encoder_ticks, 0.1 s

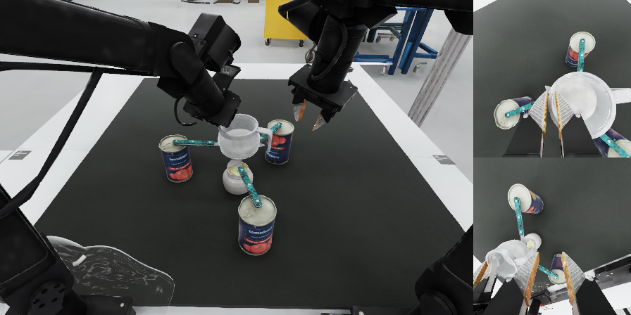R joints 30 94 92 -74 3 66, 304 -126 228, 22 7 -97, -59 -78 -19, 34. L joints -38 92 71 -31 -10 -6, 358 47 192, 58 -23 -78, -45 -89 -8, 11. Camera -123 -1 491, 76 3 -65, 4 -100 0
2394,3122,3092,1206,2079,2800,34,1617,3098,2858,1700,1933,1981,11

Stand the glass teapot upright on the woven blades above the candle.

2394,3122,3092,1206,2079,2800,34,1615,3101,2857,1691,1927,1983,36
